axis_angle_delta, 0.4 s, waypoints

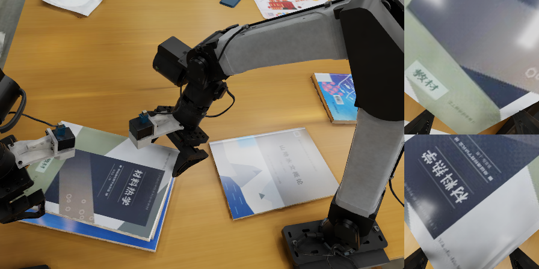R 204 2 68, -28 46 -84, 89 45 -4, 95. L 153 247 76, 3 -10 -99, -89 -46 2, 95. Camera -112 28 567, 58 -18 -80, -18 -98 9

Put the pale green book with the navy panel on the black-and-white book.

right position: 1.1 2.9 1.9; rotation: 0.88 -0.24 0.42 6.6
left position: 1.7 -1.3 0.9; rotation: -0.80 -0.57 0.20 7.4
